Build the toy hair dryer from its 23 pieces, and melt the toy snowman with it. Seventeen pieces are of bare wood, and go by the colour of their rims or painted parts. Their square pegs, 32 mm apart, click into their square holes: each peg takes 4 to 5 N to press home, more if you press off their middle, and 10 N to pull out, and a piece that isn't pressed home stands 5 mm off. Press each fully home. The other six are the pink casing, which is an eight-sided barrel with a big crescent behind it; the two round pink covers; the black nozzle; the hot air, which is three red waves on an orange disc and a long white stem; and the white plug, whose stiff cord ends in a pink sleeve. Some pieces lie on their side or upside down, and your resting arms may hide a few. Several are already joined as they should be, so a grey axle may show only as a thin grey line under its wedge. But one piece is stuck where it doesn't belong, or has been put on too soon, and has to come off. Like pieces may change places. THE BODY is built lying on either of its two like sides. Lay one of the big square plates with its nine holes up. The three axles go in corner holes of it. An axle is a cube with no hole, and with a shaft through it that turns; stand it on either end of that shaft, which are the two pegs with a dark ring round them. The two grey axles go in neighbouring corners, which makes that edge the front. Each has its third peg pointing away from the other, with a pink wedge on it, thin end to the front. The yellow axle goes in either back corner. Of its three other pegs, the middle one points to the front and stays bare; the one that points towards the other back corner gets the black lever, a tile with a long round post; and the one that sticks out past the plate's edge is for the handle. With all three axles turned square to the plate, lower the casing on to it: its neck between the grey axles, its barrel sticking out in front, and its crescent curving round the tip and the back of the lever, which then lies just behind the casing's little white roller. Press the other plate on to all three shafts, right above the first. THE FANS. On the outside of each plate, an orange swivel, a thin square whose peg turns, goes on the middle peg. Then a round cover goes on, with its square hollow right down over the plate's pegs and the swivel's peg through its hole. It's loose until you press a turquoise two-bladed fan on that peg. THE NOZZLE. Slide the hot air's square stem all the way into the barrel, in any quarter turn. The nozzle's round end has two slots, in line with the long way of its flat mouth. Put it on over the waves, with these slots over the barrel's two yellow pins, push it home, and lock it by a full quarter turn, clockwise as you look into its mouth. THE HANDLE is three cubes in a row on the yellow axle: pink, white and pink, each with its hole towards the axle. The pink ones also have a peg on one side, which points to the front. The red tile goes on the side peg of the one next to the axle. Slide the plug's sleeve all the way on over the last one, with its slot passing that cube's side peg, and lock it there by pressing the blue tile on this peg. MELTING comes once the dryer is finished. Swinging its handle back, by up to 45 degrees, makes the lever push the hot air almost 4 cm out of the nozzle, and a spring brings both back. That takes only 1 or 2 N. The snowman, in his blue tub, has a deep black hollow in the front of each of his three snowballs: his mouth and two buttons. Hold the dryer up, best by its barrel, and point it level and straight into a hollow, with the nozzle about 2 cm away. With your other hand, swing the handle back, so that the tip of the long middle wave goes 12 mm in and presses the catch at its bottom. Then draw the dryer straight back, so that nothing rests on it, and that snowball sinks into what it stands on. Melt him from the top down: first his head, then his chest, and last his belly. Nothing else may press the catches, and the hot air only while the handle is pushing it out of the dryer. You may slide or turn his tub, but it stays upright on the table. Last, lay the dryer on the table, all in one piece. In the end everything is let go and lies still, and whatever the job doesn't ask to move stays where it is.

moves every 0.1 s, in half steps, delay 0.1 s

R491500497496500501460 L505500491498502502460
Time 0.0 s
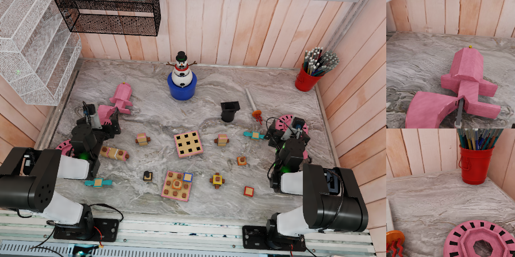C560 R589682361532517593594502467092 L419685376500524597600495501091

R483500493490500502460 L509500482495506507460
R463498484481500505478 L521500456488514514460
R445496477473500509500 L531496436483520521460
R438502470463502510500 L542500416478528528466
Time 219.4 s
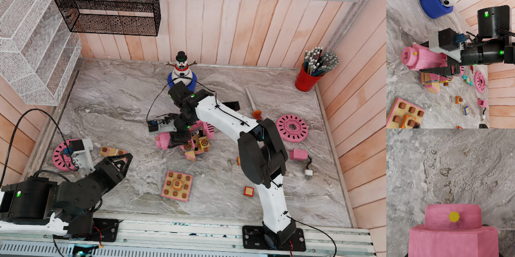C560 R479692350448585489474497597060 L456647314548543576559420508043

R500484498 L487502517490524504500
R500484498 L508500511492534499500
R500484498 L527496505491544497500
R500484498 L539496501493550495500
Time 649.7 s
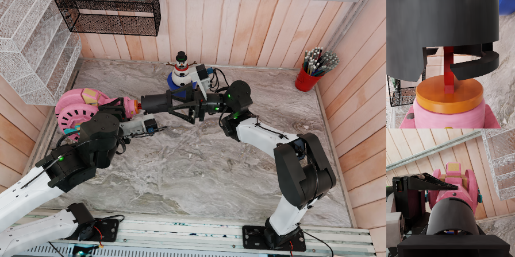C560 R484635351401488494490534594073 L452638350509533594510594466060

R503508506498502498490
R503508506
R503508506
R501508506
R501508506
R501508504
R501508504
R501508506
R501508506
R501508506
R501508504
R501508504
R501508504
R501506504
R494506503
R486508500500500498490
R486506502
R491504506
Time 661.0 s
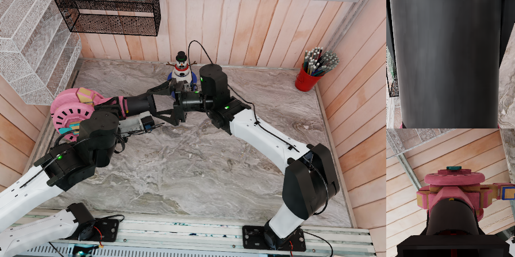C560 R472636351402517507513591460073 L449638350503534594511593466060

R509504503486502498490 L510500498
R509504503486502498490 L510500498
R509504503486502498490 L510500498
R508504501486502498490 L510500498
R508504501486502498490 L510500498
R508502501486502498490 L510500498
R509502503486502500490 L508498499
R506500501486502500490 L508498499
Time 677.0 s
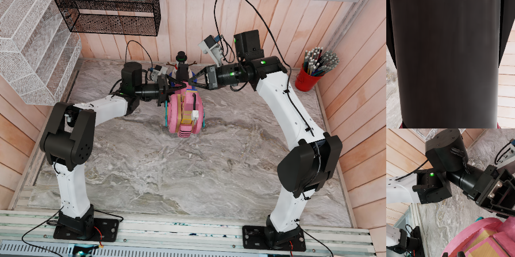C560 R499634370409539513538566565007 L495668389597518518518402501060

hold
R503504493
R505508485502498502500
R508496464
R509468446507498503500
R510438427513498504500
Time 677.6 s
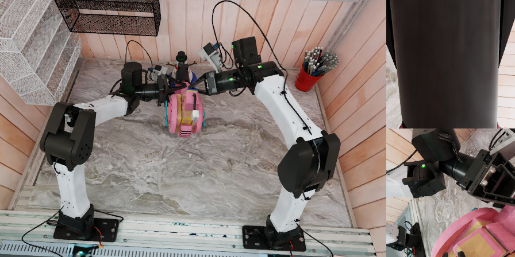C560 R500641367410542510539570560007 L495668389597518518518402501060

R510428417515498505500
R508446415513498504500
R502468418509498503500
R498484429
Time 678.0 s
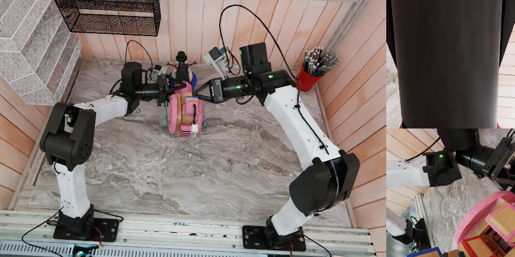C560 R502635355409540512538567564007 L495668389597518518518402500060

R498488440
R498486456
R498484466
R497486468
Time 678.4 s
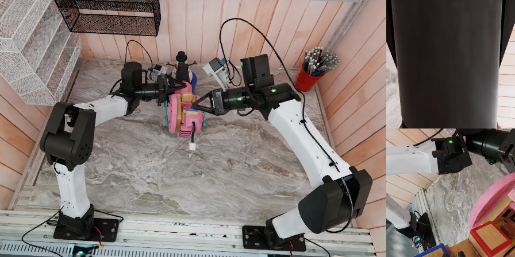C560 R502636349409540513538566565007 L495668389597518518518402500060

R496490464
R494490466
R495488472
R496488476
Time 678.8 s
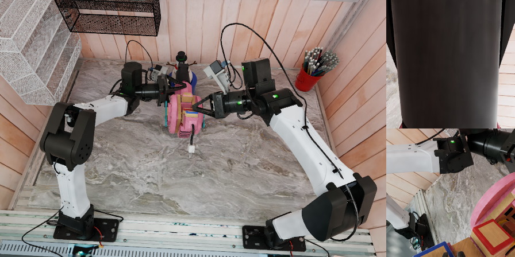C560 R502636348409539514538565566007 L495668389597518517518402499060

R496488476
R496488476
R496488476
R496488476
R496488476
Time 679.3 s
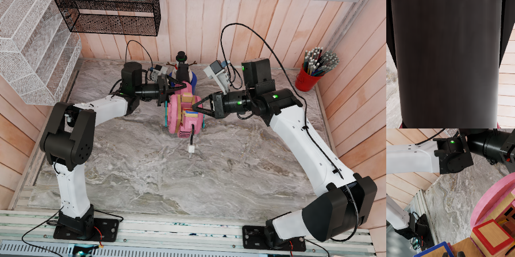C560 R502636348409539514538565566007 L495668389597518517518402499060

R496490478
R499494484
R500500490
R501504494
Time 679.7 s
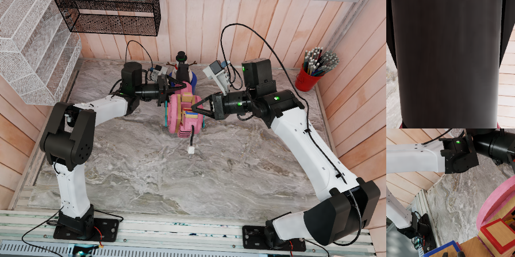C560 R502634346409539514538564567007 L495668389597518517518402500060

R501504494
R501504494
R501504494
R501502494
R501504494
R499502494
R501504494
R501502494
R501502494
R500500498 L501500494
R500496502 L504500487
R501490518 L503500481
R501480538 L505496473
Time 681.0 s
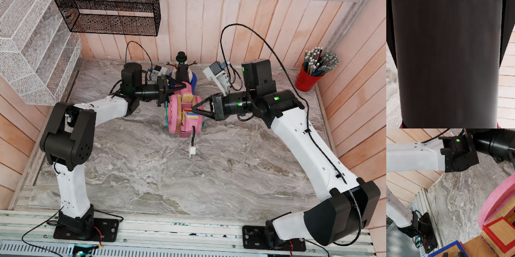C560 R502634345409539513538566565007 L495669389597518518518402501060

R497482567 L506490466
R499492587 L507482460504506499490
R500508595 L505482461504508499490
R503516599 L506482462504508499490
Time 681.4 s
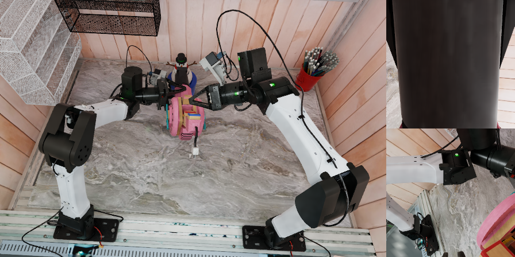C560 R500633354409540511537567564007 L494670387596519521519402503060

R501526579 L507498470504510497490
R500534561506504501500 L506514475504512497490
R501538540506504501500 L506528479504514497490
R500542536509506503500 L505542481502516500490
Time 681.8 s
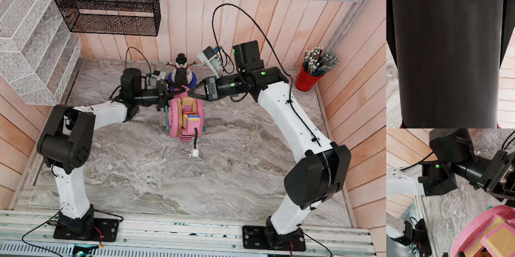C560 R499638361409540510537568563007 L494670386596518521518402503060

R501532540507506503500 L506540489502516500490
R504516546507506503500 L505536493498516500490
R505498550511506502500 L503532495496514501490
R505496550509504503500 L504530499492512501490
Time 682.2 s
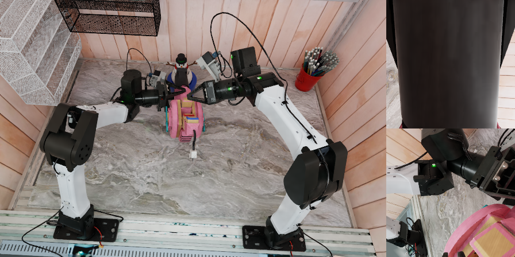C560 R498643363409540510538569562007 L494672387597516520517401499060

R506494546509504503500 L503528495492512503490
R507492539508504501500 L503528491492512503490
R510494533508504501500 L502528487490510504490
R509496531508504501500 L502528487490510504490
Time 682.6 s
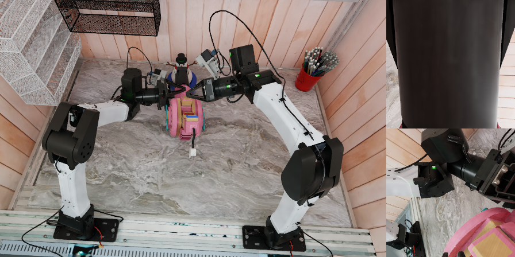C560 R498642365409540511537568563007 L494672388597516520516401498060

R511498529506504501500 L502528487492510503490
R511500529506504501500 L502528487492510503490
R511500529506504501500 L502528487492510503490
R511500529506504501500 L504528487492510503490
R509500529506504501500 L504528487492510503490
R509500529506504501500 L504528487490510504490
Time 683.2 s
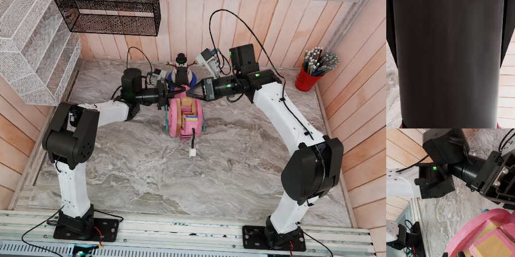C560 R498642365409540511538568563007 L494672388597516520516401497060

R509498527506504501500 L504526485490510504490
R506496523508502501500 L504526485490510504490
R506494521508502501500 L504526485490510502490
R506494521508502501500 L504526485490508502490
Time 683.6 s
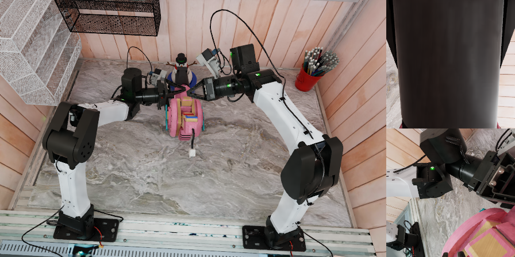C560 R498643366409540511538569562007 L494672389597516519517401497060

R506496521508502501500 L504526485490510502490
R506496521508502501500 L504526485490508502490
R506496521508502501500 L504526485490508502490
R506496521508502501500 L504526485490508502490
R506496521508502501500 L504526485490508502490
R505496519506502501500 L504526485490508502490
R502498512 L504526485490508502490
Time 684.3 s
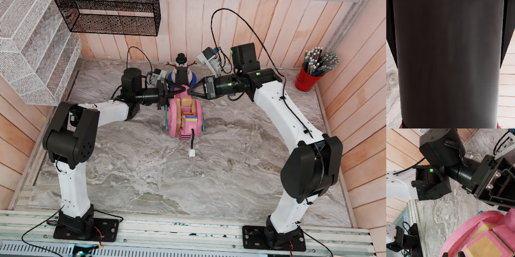C560 R499642367409540512538568563007 L494672389597515519516401497060

R499498506 L504524487489508504490
L504522487489506504490
L506522487488506502490
L506522487488504502490
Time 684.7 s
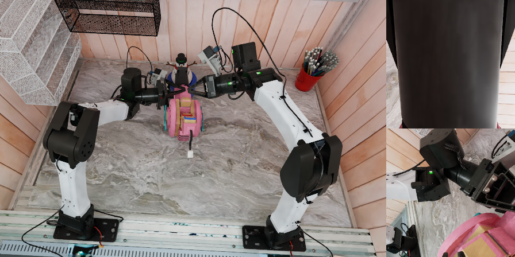C560 R499642368409539513538567564007 L494672389597515518516401496060

L506522487488504502490
L506522487488504502490
L504522487486504502490
L506522487486504502490
L506522487488504502490
L506522487488504502490
L506522487488504502490
L503508493494502501490
L500494500500500500490
L500492490
L501490480
L500488467
L501488457
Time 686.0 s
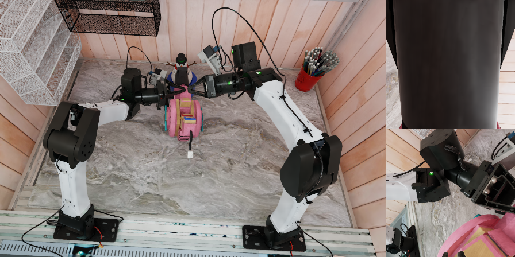C560 R499642369409539513538567564007 L494673388597515518516401495060

L504482451494502501490
L506478454490502502490
L506470466492502501490
L509444480504502499490
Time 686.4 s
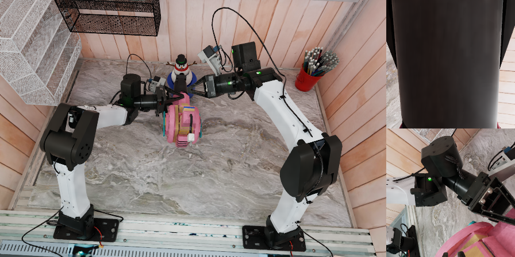C560 R499642369409539513538567564007 L493679382597520516519402508060

L508428488516502497490
L509424492521502494490
L509424494523502494490
L510424496525502494490
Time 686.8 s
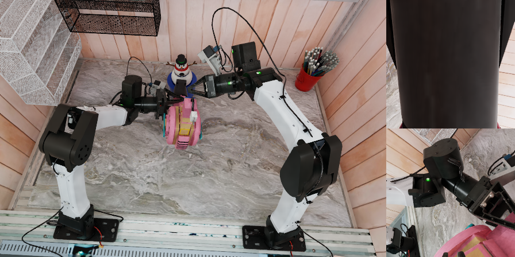C560 R499642369409539513538567564007 L493679381596522515520403513060

L510424496527504493490
L510422498527504493490
L510422498529504493490
L510420498529504493490
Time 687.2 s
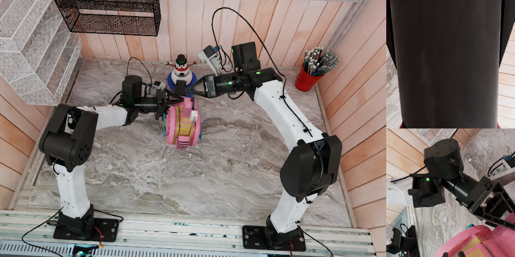C560 R499642369409539513538567564007 L493680381596523514521403514060

L510420498531504493490
L510420498531504493490
L510418498531504493490
L510418498531504493490
L510418498531504493490
L510418500531504493490
L510418500531504493490
L510424500529502493490
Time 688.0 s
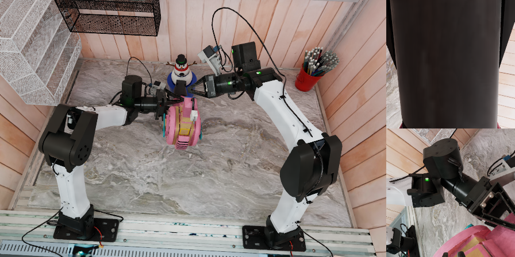C560 R499642369409539513538567564007 L493678381596522514521403513060

L510432500527502493490
L510438500525502494490
L508440501525502494490
L508440501525502494490
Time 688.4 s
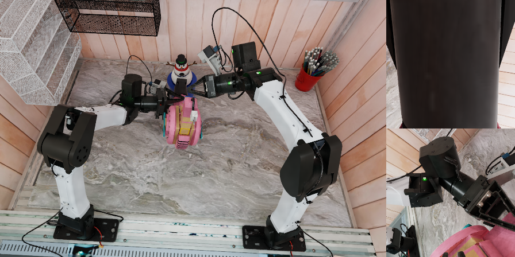C560 R499642369409539513538567564007 L493677381596522514520403512060

L506440501525502494490
L506440501525502494490
L506440501525502494490
L506440501525502494490
L506440501525502494490
L506444501523502494490
L507460503517502495490
L505480503510500498490
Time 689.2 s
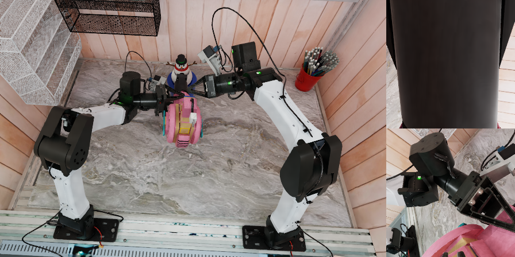C560 R499642369409539513538567564007 L494670381597518515518402504060

L503496504
hold
hold
hold
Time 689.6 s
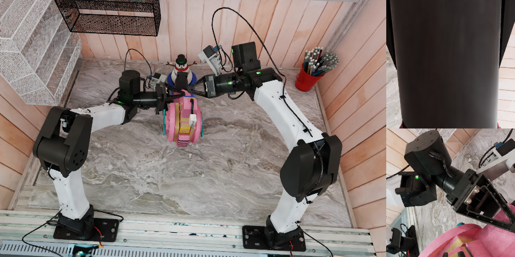C560 R499642369409539513538567564007 L494670381597518515518402502060

L501512508
R502500500 L500524512
L501536518
R502500500 L504548522
R502500500500498500500 L503550528
R504500501 L502550532
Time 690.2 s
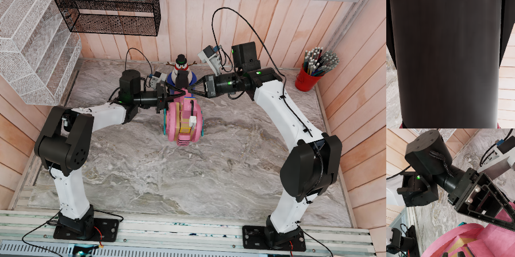C560 R499642369409539514538567564007 L494671382597517516517401499060

L500540533
R504502497 L499532529
R504502497 L498534521492500501490
R504502497 L494540513490500502490
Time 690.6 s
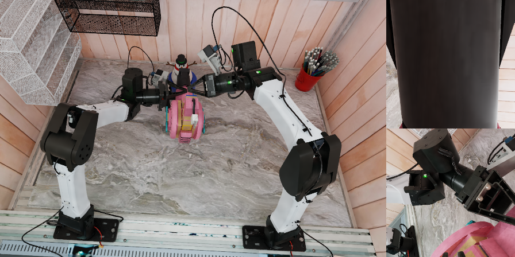C560 R499642369409539514538566564007 L496670386597516516516401497060

R503502495 L493544507488500502490
R504502497 L493544507488500502490
R504502497 L493542505488500502490
R503502495 L493542505488500502490
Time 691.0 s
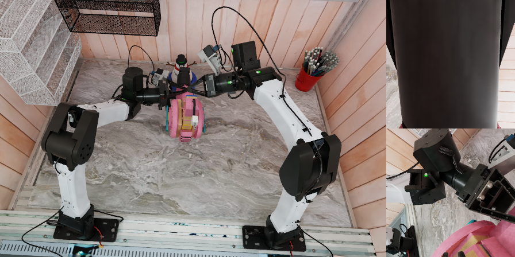C560 R499642369409539514538566564007 L496670386597516516516401497060

R504502497 L493542505488500502490
R504502497 L493542505488500502490
R504502497 L493542505488500502490
R504502497 L493538505490500502490
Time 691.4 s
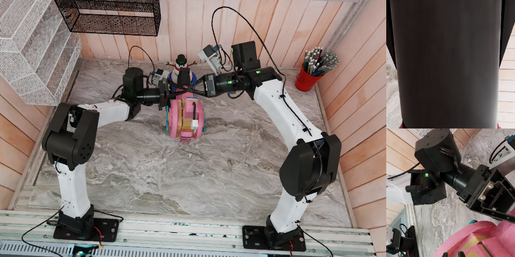C560 R499642369409539514538566564007 L496672386597516516517401498060

R504502497 L492524503492500501490
R504502497 L496506501
hold
L499498496
